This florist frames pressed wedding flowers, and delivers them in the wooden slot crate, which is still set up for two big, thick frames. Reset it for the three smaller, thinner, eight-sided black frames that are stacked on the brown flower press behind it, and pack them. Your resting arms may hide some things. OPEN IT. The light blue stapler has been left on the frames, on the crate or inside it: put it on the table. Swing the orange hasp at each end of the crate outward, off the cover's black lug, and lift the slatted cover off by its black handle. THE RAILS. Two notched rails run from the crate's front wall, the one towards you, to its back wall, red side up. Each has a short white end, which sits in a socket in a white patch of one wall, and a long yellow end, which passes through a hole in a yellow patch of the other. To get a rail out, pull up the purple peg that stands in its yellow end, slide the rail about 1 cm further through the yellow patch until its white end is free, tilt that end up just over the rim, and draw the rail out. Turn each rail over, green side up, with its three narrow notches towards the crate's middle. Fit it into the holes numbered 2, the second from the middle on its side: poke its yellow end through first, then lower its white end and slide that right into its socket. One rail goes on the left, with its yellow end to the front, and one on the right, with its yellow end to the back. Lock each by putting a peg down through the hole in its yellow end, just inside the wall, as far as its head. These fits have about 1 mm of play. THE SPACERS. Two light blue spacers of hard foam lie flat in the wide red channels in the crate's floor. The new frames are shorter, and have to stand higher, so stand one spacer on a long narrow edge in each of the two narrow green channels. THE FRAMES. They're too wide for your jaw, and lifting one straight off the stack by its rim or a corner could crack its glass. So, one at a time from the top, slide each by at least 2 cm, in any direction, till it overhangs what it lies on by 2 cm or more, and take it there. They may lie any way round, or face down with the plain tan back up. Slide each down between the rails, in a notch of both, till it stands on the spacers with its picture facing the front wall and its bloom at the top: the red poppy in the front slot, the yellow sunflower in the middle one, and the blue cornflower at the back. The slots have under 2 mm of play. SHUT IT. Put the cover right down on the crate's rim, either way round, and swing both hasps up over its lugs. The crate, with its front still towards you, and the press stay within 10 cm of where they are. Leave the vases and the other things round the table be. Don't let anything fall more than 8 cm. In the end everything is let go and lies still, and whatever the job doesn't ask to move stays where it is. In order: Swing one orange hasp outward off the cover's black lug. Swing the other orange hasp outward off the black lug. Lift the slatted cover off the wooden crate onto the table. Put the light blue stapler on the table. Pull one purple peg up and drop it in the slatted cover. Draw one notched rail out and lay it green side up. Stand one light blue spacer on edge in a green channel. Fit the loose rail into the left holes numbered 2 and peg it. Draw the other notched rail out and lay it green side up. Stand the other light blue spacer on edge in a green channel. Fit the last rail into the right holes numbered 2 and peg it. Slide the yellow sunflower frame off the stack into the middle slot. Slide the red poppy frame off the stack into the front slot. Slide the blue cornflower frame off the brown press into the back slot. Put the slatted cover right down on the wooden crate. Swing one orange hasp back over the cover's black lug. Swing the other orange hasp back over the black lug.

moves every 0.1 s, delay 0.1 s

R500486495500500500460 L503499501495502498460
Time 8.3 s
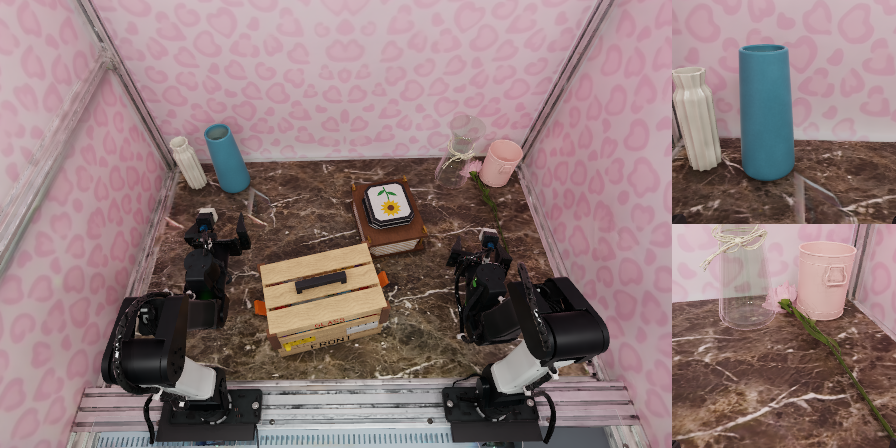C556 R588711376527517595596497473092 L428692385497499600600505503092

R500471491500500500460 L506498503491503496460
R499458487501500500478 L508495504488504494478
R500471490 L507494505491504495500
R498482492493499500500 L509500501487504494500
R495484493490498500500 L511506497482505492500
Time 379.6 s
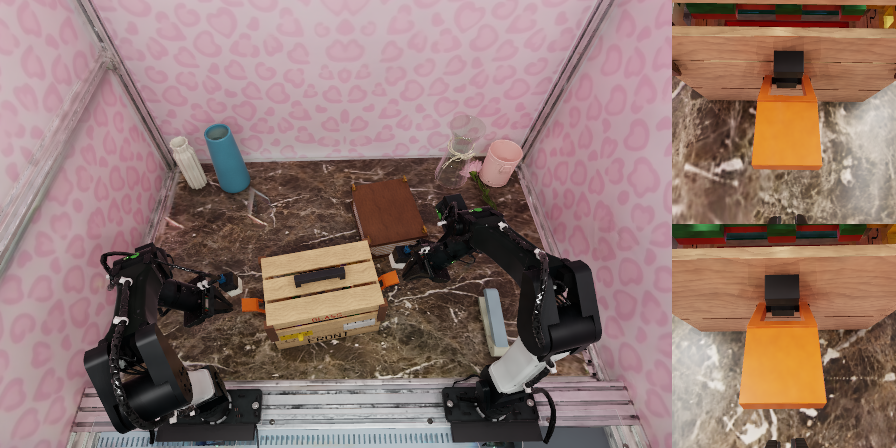C556 R540713350439579493486497599007 L437710330561579509514500401008

L506506499
L506506498
L507506498
L508505498
L507502498
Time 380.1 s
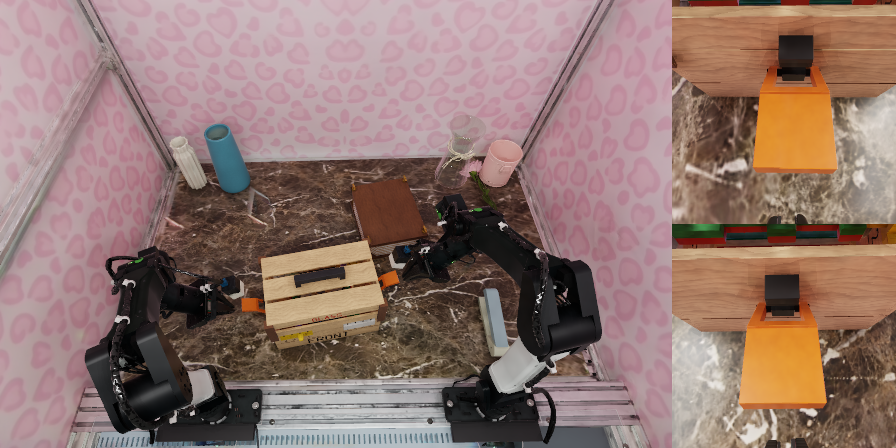C556 R540713350439579493486497599007 L437714331560579511514503401008

L506500497498499497500
L506498497498499497500
L506498496497499497500
L506498496497499497500
L506498495497499497500
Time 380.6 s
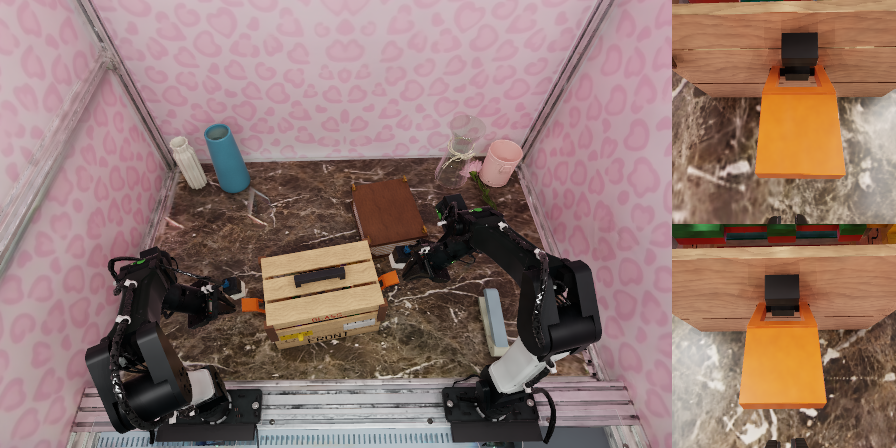C556 R540713350439579493486497599007 L437714332560579512514504401008

L506498495497500497500
L505498495497500498500
L503498496
L502499497
L501499498
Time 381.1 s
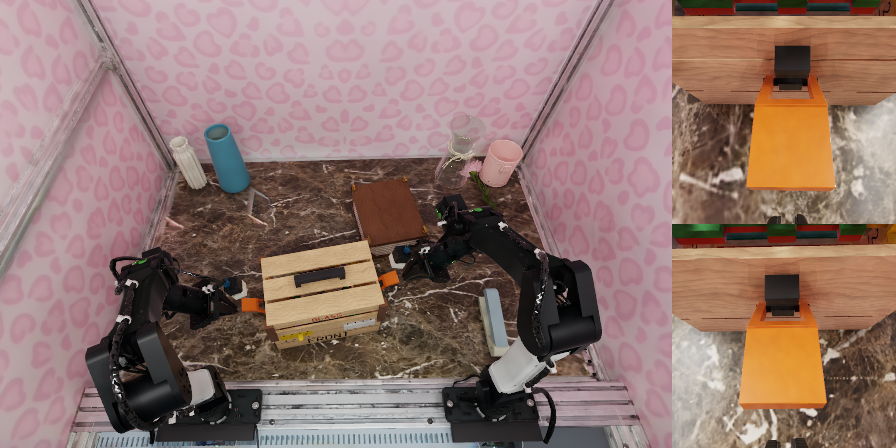C556 R540713350439579493486497599007 L439714331562578510514502401008

hold
hold
hold
hold
R493498498 L506497502
R487496497 L513495504
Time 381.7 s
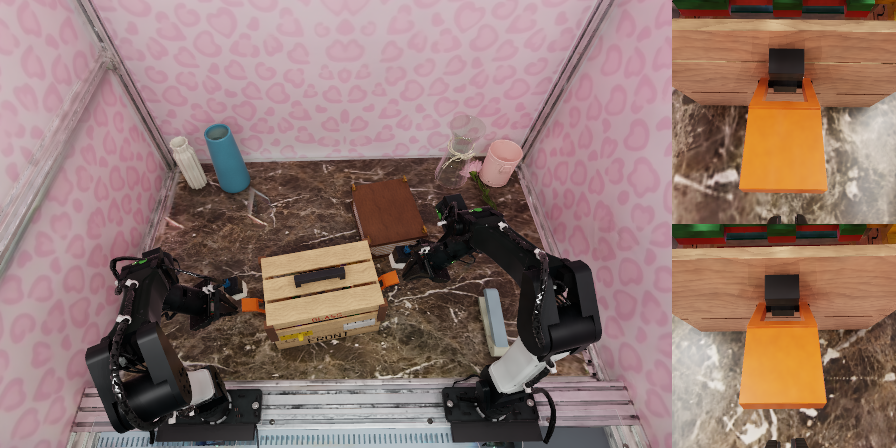C556 R540713349439579493486498599007 L439714330562578509514500401008

R483490497 L517490505
R483485499 L515486507
R483481502 L514484509503497500500
R482479501502502501500 L515483511503497500500
R482480500502501501500 L514484511504497500500
